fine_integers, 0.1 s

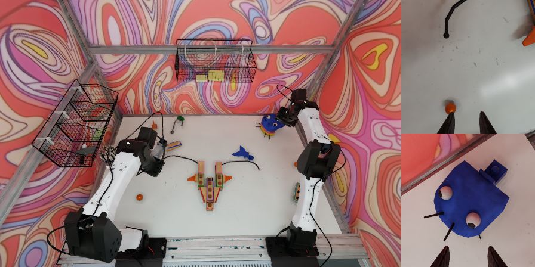R 573 -374 147, 51 1 -86, -43 -86 -27, 40. L 267 255 175, 24 -5 -97, -43 -90 -6, 27. Camera -116 69 891, 63 -1 -78, -1 -100 0
57285,-37439,14654,-27893,7509,-7649,4001,26711,25547,17515,-30308,7066,-3826,2671

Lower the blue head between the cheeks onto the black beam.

57333,-37606,12364,-28223,7964,-7130,4042,26717,25554,17489,-30305,7065,-3823,2720
